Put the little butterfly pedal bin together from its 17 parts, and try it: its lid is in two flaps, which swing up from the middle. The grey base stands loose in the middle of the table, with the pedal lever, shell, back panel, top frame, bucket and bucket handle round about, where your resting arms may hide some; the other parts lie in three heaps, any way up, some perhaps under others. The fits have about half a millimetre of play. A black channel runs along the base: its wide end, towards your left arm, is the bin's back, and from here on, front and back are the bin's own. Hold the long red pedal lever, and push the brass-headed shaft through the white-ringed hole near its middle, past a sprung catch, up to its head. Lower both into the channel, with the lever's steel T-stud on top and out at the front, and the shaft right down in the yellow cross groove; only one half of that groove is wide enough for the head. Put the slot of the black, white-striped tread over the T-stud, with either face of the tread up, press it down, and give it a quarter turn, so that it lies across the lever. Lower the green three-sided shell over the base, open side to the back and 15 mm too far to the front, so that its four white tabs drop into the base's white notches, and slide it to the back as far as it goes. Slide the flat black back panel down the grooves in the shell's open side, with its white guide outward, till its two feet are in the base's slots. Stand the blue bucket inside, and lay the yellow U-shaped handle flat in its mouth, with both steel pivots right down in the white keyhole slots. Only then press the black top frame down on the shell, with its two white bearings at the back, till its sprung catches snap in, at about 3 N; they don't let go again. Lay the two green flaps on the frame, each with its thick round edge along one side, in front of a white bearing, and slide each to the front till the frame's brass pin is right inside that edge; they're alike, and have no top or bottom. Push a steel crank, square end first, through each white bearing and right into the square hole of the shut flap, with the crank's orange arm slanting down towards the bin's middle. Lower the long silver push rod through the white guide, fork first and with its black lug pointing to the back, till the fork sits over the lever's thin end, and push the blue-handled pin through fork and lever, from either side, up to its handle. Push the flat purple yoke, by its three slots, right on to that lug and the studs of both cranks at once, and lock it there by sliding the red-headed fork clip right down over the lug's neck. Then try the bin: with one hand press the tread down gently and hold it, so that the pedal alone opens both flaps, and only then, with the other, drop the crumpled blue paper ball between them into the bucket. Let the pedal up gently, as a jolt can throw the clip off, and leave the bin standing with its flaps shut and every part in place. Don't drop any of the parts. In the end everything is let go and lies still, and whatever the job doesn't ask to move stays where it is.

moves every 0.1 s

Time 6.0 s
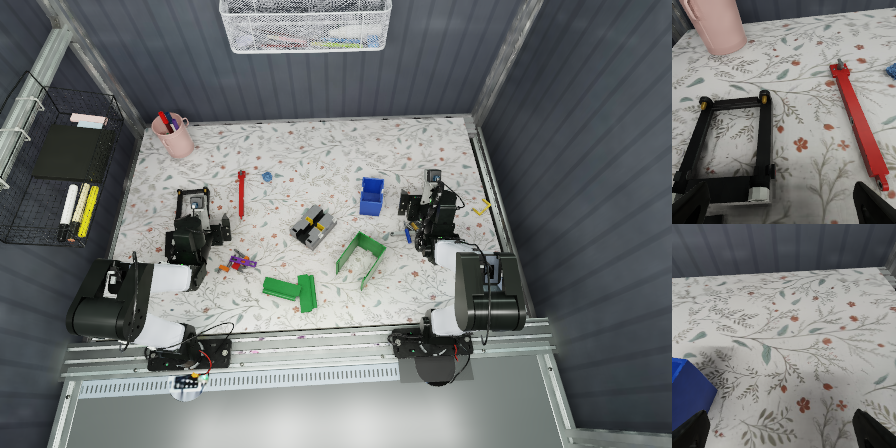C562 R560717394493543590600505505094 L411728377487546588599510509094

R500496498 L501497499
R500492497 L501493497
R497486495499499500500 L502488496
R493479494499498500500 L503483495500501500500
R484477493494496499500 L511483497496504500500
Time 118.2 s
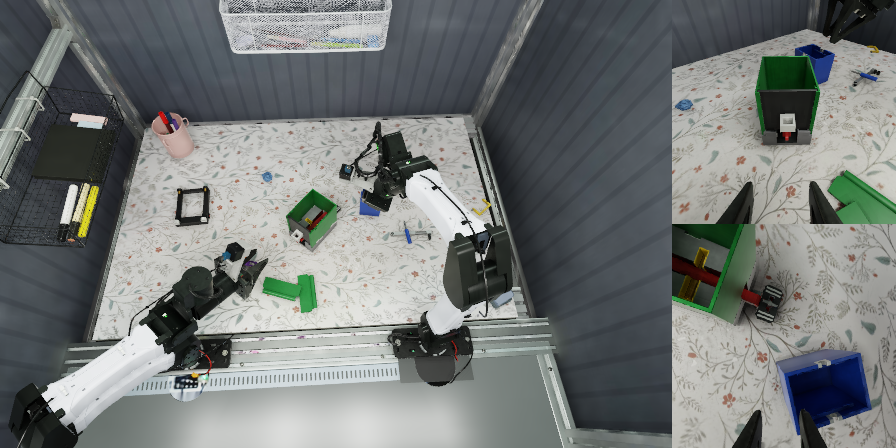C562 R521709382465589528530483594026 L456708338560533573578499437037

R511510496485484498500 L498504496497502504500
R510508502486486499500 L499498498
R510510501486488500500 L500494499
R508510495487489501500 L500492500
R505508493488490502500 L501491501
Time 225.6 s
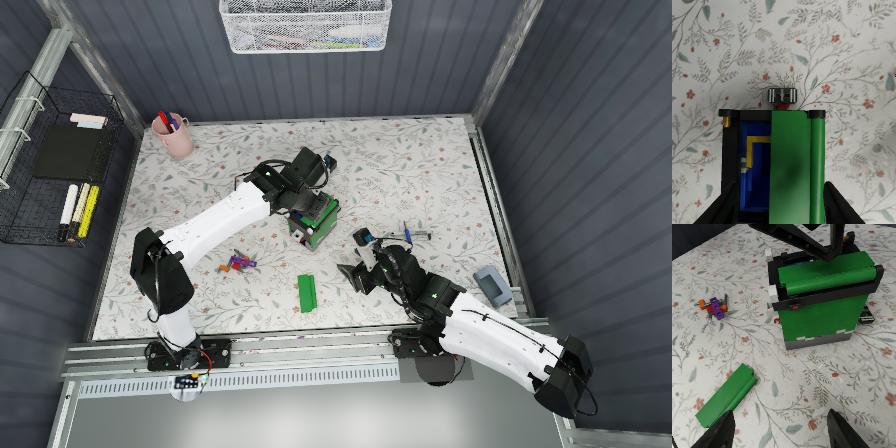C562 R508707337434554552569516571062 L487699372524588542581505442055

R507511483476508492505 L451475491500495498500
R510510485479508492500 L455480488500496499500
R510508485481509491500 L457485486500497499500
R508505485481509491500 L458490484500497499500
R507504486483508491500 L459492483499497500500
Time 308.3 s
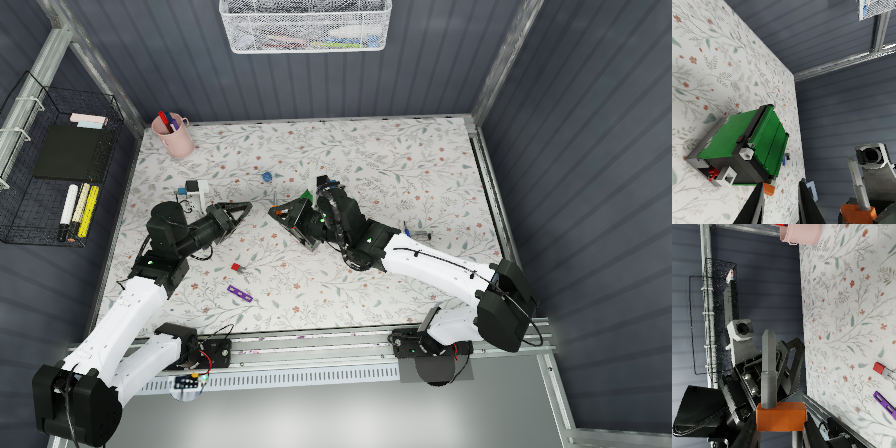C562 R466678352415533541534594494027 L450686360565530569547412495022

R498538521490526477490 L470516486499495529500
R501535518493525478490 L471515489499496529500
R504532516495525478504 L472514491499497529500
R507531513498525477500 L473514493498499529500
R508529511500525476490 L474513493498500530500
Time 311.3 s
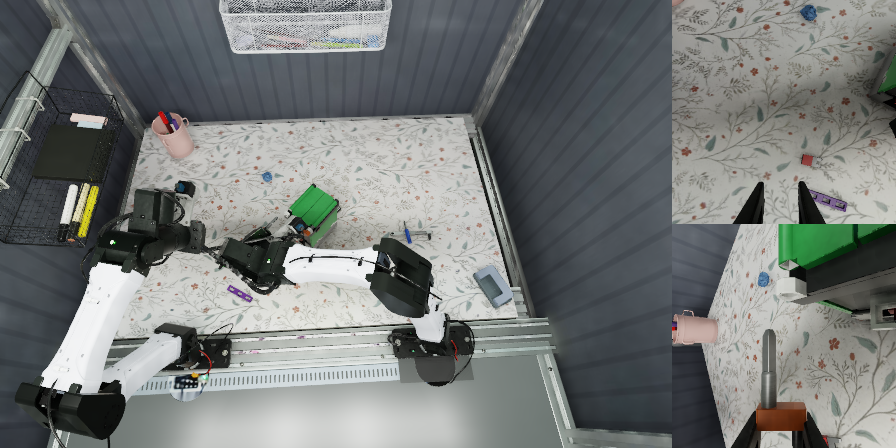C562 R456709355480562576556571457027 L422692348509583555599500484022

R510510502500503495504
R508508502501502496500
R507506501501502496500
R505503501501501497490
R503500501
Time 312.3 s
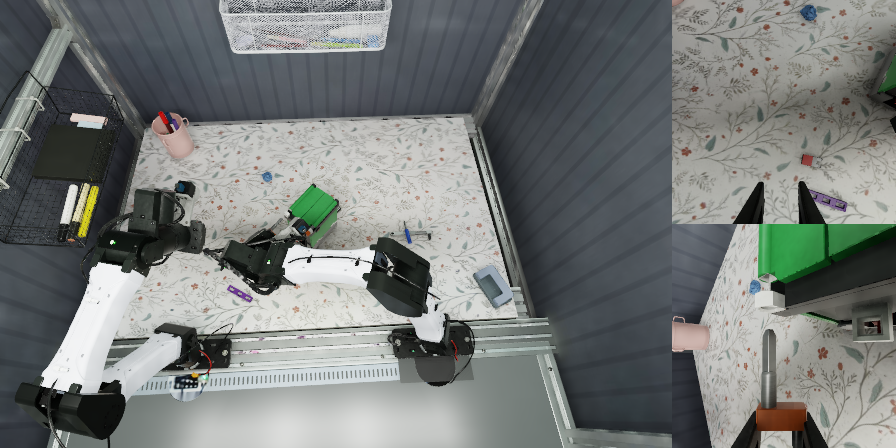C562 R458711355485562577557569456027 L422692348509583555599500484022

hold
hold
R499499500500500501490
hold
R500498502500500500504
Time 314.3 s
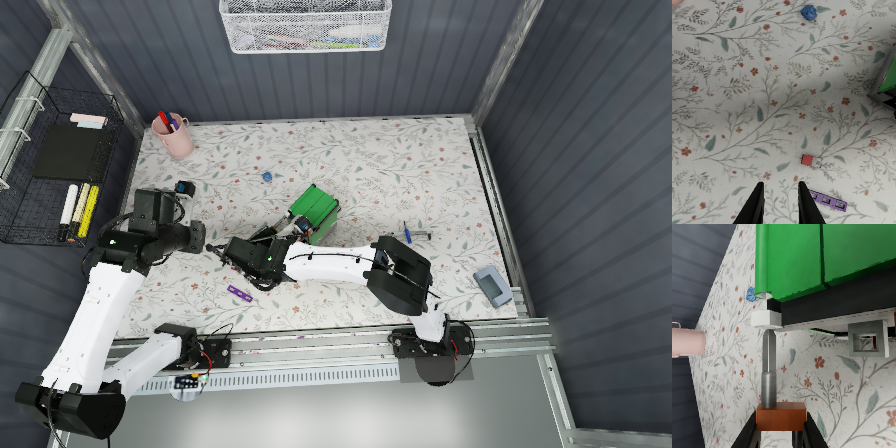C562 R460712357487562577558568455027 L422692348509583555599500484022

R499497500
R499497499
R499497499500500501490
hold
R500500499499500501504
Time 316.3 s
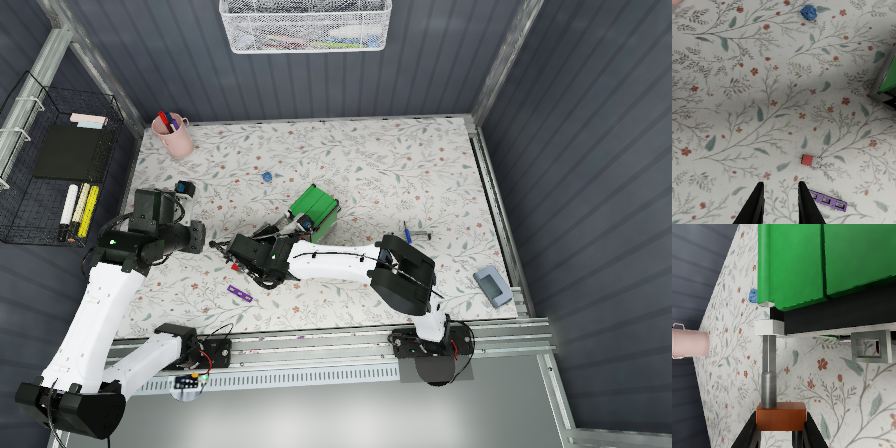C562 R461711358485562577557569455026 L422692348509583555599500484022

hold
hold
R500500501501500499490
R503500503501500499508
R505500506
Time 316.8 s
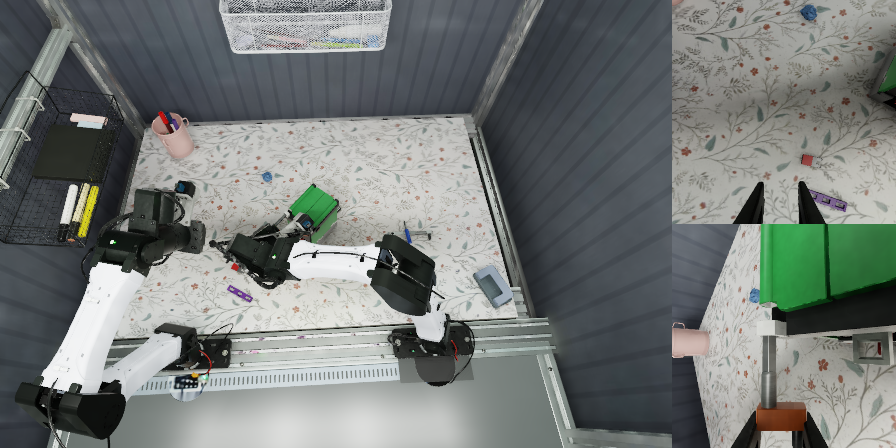C562 R461711359485562577557569456027 L422692348509583555599500484022

R508500509
R509500510
R508499510500500501500
R507500508
R505500507
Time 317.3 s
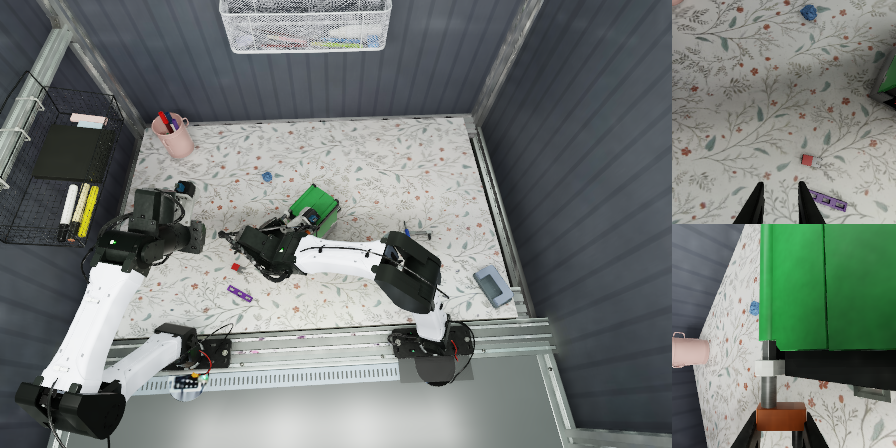C562 R465711363487561578557569456027 L422692348509583555599500484022

R504500506
R504501505
R503501504
R503501504
R503501504
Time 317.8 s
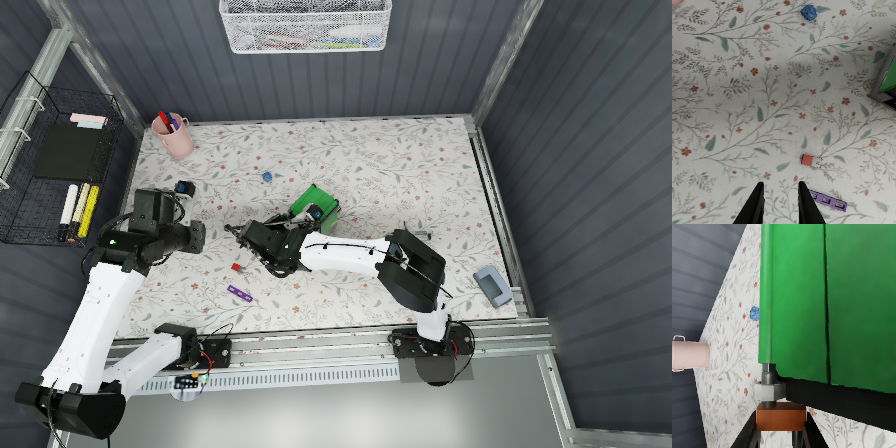C562 R467711365486561578557569456027 L422692348509583555599500484022

R502501503
R501501501
hold
hold
R500501500498500501515
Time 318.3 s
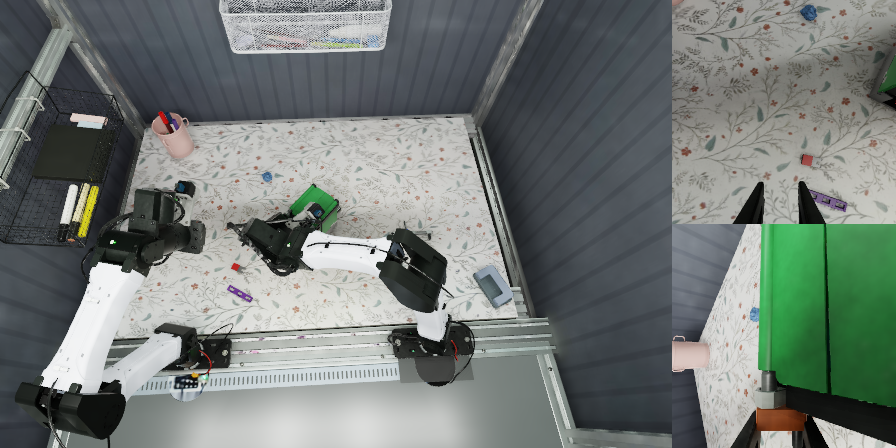C562 R467711366486561578557569456030 L422692348509583555599500484022

R500501500498500501515
R500501499499500501510
R499500498
R499500498
hold
R500494490500499500500
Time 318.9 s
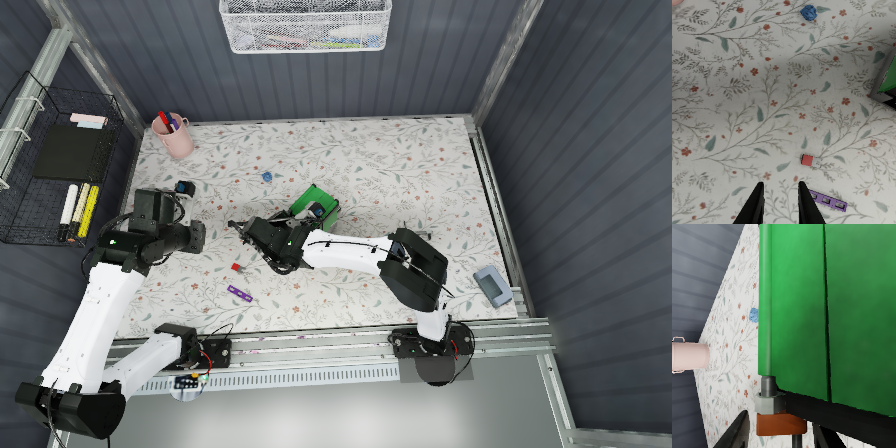C562 R467711366485562577556569455042 L422692348509583555599500484022

R500488482
R504477477499500498500
R508469474498501496500
R519457481495503494500
R530448488493505492500
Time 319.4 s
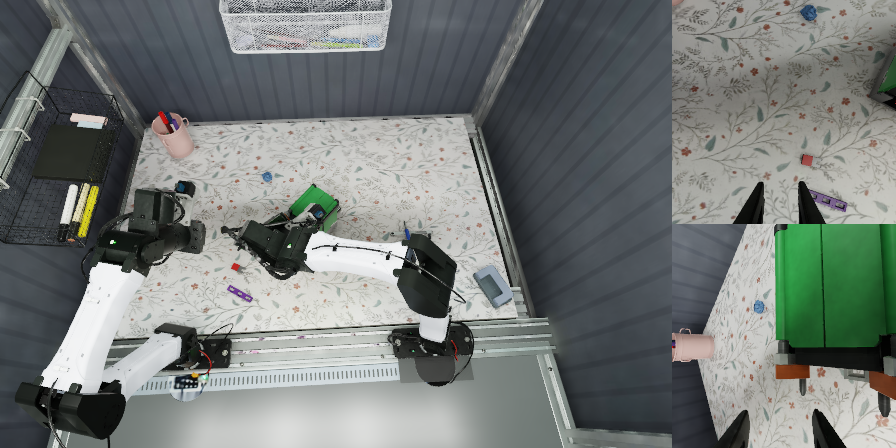C562 R469700359485565575557568453042 L422692348509583555599500484022

R542456494491504488500
R549471497489502485500
R552487499487501482500
R551500503486498480500
R548504504486495481500
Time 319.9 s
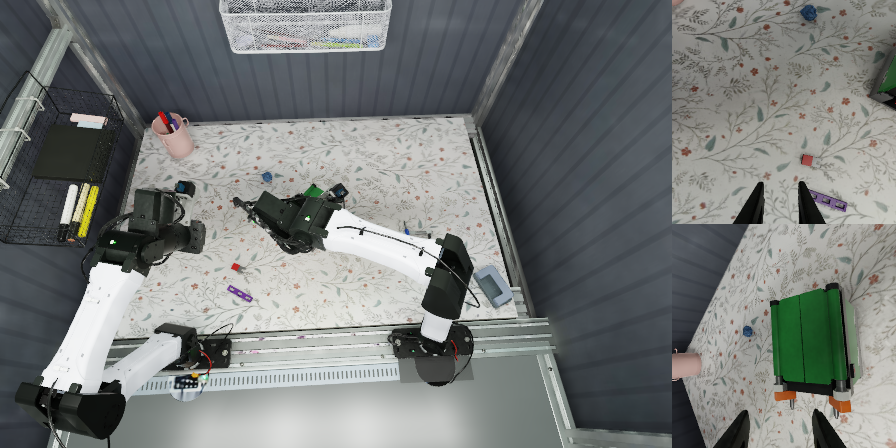C562 R485688361496574568563554444042 L422692348509583555599500484022

R546506505486493482500
R545509505486491484500
R544513504485490484500
R542517503485489485500
R542519502484488486500
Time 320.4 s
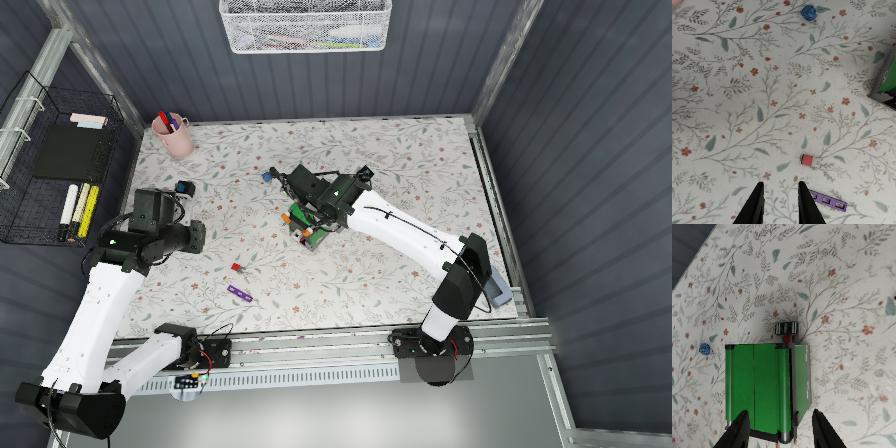C562 R503690366505583556573535441042 L422692348509583555599500484022

R542520500484487487500
R540518498484487489500
R540517496483486491500
R540517494483485492500
R539518492483484493500
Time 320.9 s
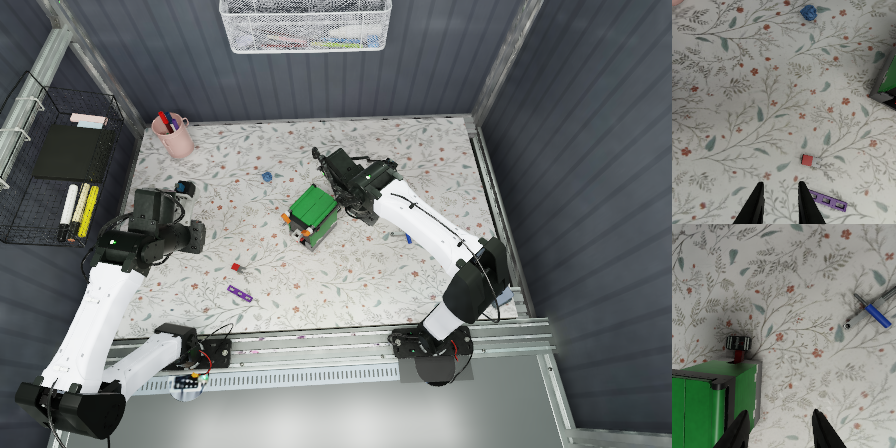C562 R520696368509591541581517444042 L422692348509583555599500484022

R538518489483483495500
R537519487483482497500
R534518486484482498500
R533520485484480499500
R531522484485478500500
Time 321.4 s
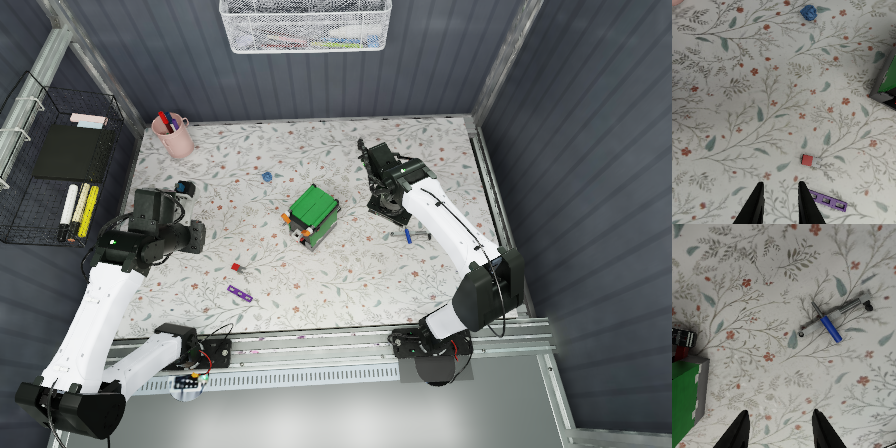C562 R537702365507596525589505455042 L422692348509583555599500484022

R525521486487480501500
R522524488489476501500
R520528491491473502500
R512523494493478502500
R511526499496476501500
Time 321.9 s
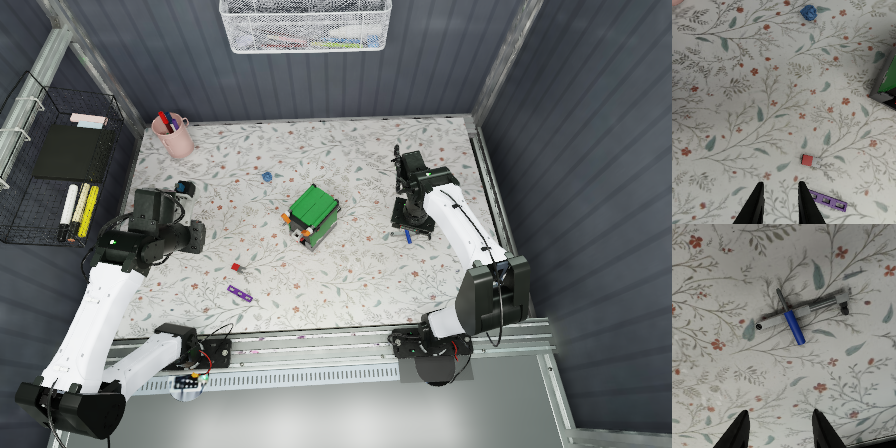C562 R549711360503599513597501475042 L422692348509583555599500484022

R508527504499474501500
R506525503499479500500
R507523504500480500500
R505521506501481500500
R505523503500482500500
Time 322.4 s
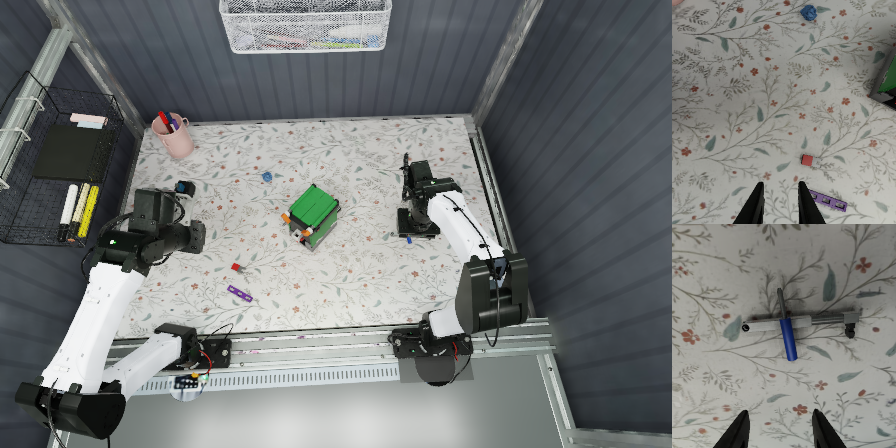C562 R552720360501599512600500499042 L422692348509583555599500484022

R505519503499485500500
R502517504500488500500
R500515504499491501500
R500516502498493501500
R500516501498494501500
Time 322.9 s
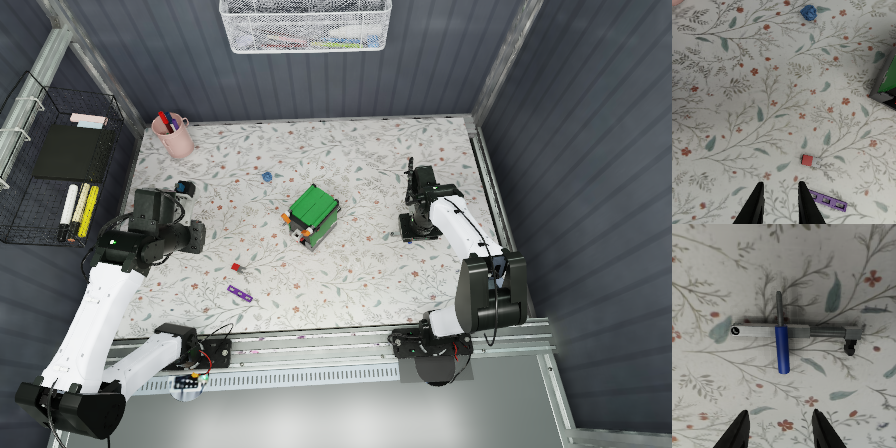C562 R554725361500599513599499510042 L422692348509583555599500484022

R500517500498495501500
R499517500497495501500
R499515501497496501500
R498512501497497501500
R498510500497498501500
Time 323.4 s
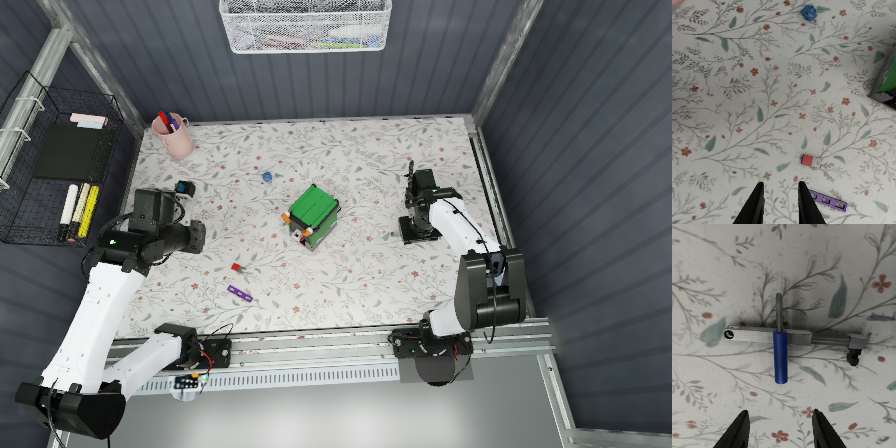C562 R554728361500599514599498514042 L422692348509583555599500484022

R498508499497499501500
R498508498497499502500
R498508498497499501500
R498508498497499501500
R498506498497499501500
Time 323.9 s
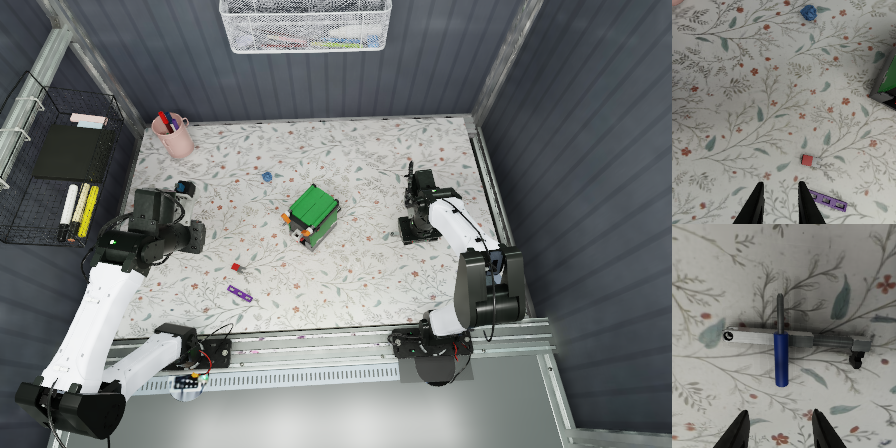C562 R554729361500599512599499514042 L422692348509583555599500484022

R499504499
R499502499
hold
hold
hold
R501504501499500500491
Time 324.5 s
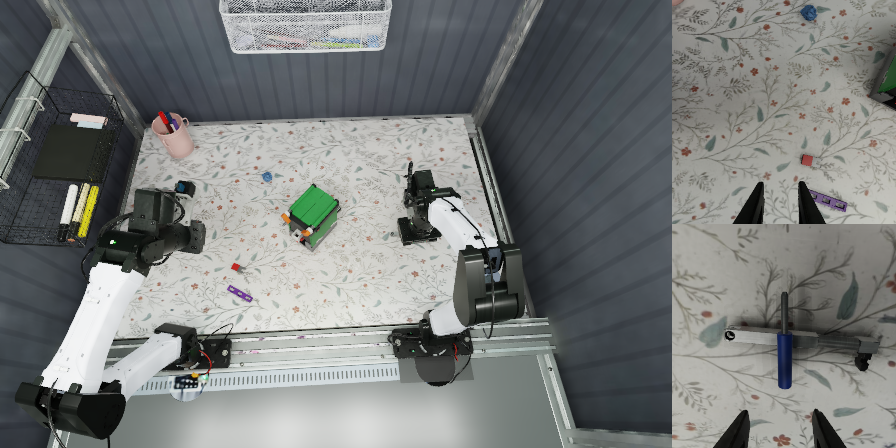C562 R554730361499599511599500515040 L422692348509583555599500484022

R502508502499500500491
R502512502499500500495
R502513503
R501508503
R500506504
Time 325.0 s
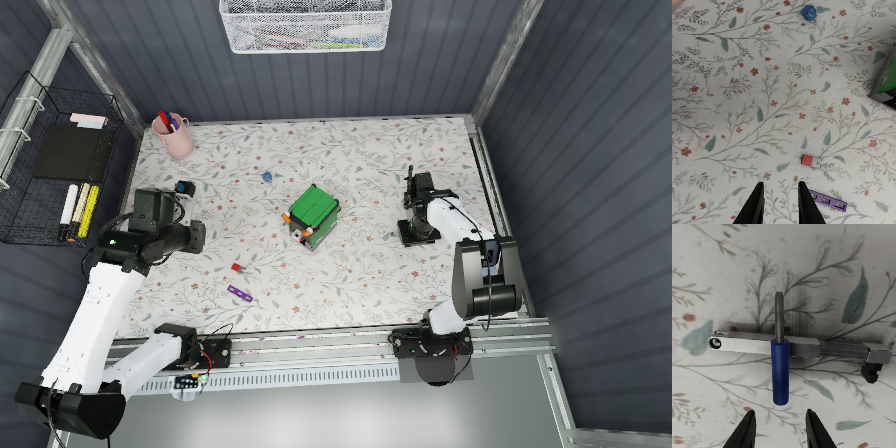C562 R555734361499600509599500515034 L422692348509583555599500484022

R500506504
R500508503
R500508502
R500507502
R500506502
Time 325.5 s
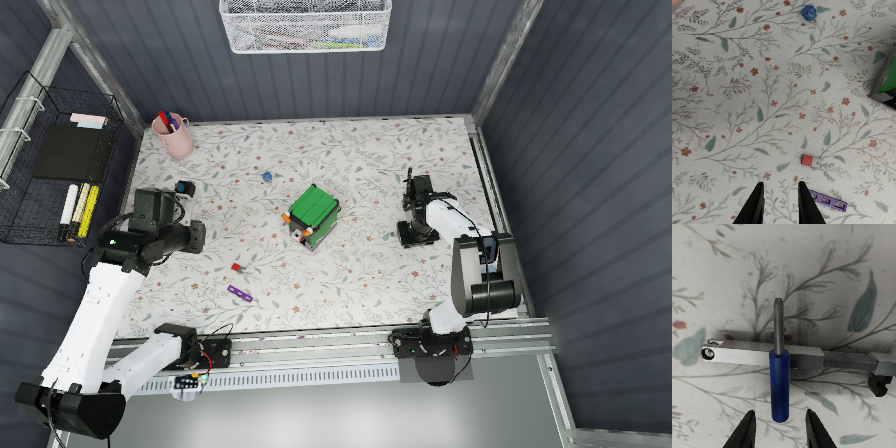C562 R555737361499600509599500515034 L422692348509583555599500484022

R500504502
R500502502
hold
hold
hold
hold
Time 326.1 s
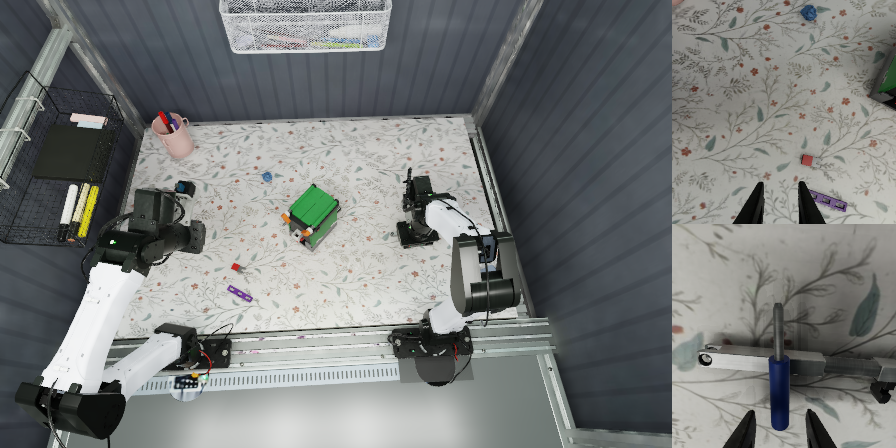C562 R555737362499599510599500515034 L422692348509583555599500484022

R500500500500500500473
R500500500500500500473
R500500500500500500488
hold
hold
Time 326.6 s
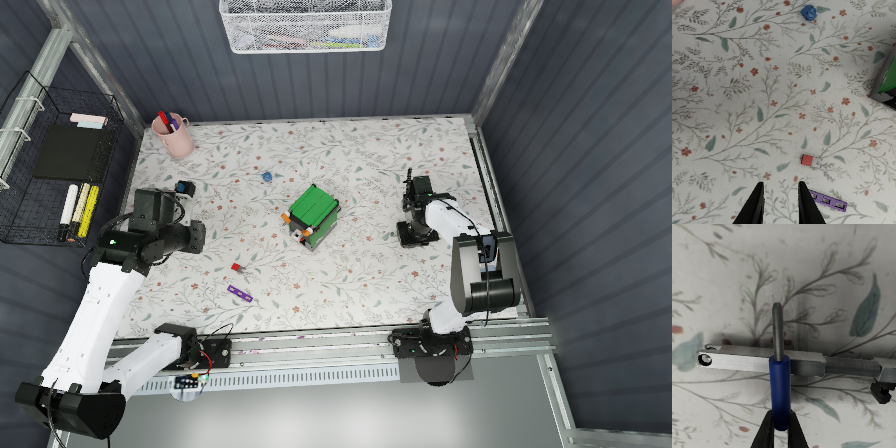C562 R555737362499599510599500515010 L422692348509583555599500484022

hold
R500492500
R500484500
R497479503
R494475506501498500500
R484479516501496500500
R475485522501494500500
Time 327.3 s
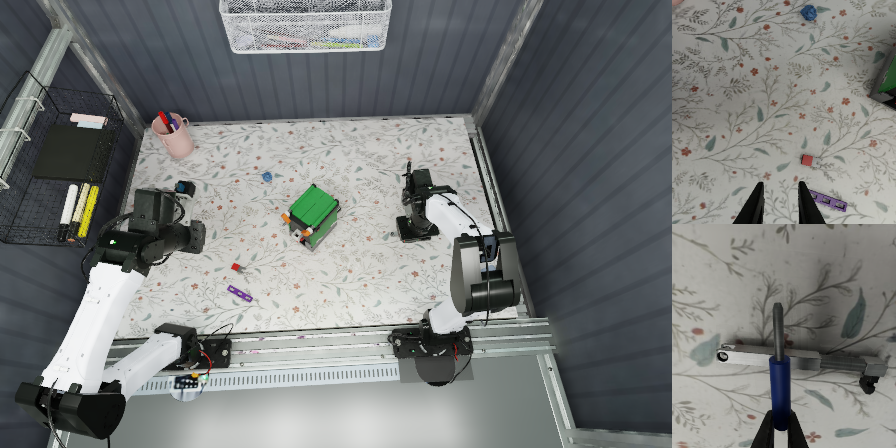C562 R554733363499600510599500516010 L422692348509583555599500484022

R466494527500492500500
R465501526499493500500
R469502522499495500500
R473502519500496500500
R477502515
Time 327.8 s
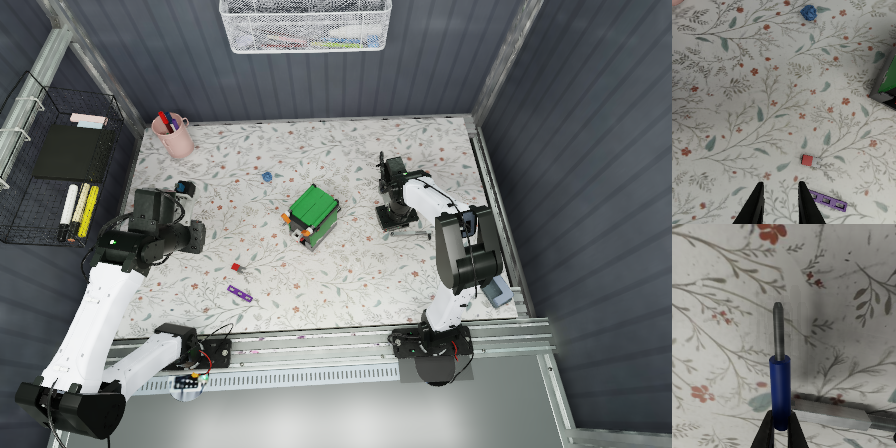C562 R540735373498600508596500528010 L422692348509583555599500484022

R481502513501498500500
R484502512
R488502511
R491503509
R494504507
